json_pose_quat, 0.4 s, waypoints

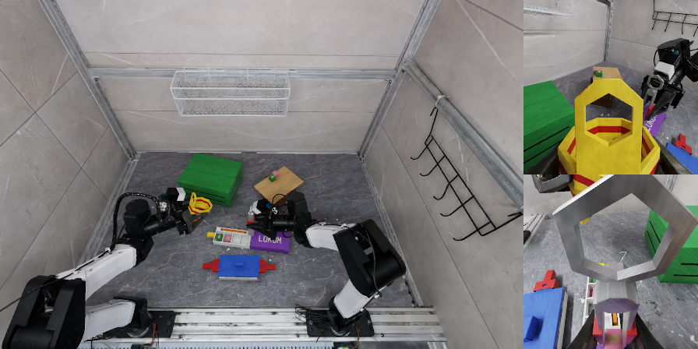R 291 -32 116, 19 93 -33, 98 -21 -1, 26. L 298 136 199, 51 -85 -12, -85 -52 11, 67. Camera -138 -54 877, 65 -1 -76, -1 -100 1
{"right": {"position": [0.291, -0.032, 0.116], "rotation": [0.370, -0.635, -0.509, -0.448], "gripper": 0.026}, "left": {"position": [0.298, 0.136, 0.199], "rotation": [0.359, 0.669, -0.334, 0.558], "gripper": 0.067}}

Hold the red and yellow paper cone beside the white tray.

{"right": {"position": [0.279, -0.017, 0.118], "rotation": [0.371, -0.628, -0.514, -0.452], "gripper": 0.020}, "left": {"rotation": [0.357, 0.672, -0.338, 0.554], "gripper": 0.060}}
